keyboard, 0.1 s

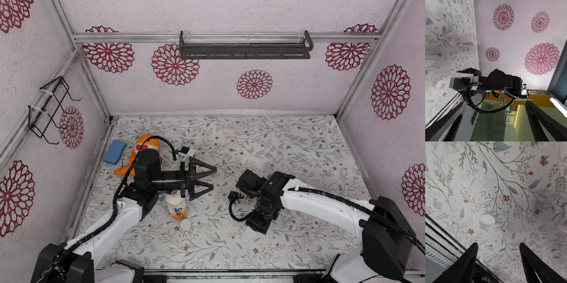R 153 794 316, -2 100 6, 47 -5 88, 65. L -8 617 365, 99 9 9, 9 -100 0, 91. Camera 878, 0 77 64, 100 0 0

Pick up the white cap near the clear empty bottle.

R> a2 f1 s1 x1 L> d3 f1 s1 e1 l1
